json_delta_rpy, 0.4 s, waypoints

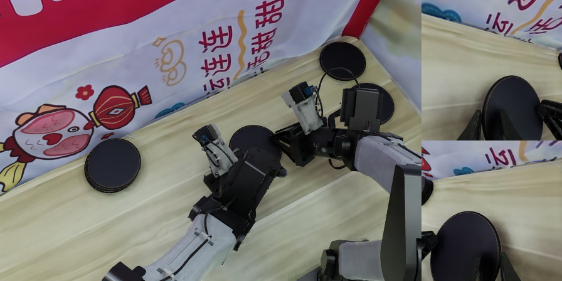R 288 -278 54, 66 42 -63, 20 -90 -39, 21. L 292 -176 61, 67 -38 -64, -9 -90 44, 22. Camera 54 5 817, 35 -19 -92, -47 -88 0

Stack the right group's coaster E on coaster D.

{"right": {"position": {"x": 40.6, "y": 106.5, "z": 21.1}, "rotation": {"roll": 4.7, "pitch": 2.5, "yaw": -2.0}, "grip": 0.22}, "left": {"position": {"x": 28.2, "y": 79.3, "z": 9.7}, "rotation": {"roll": -2.0, "pitch": 1.1, "yaw": -4.7}}}
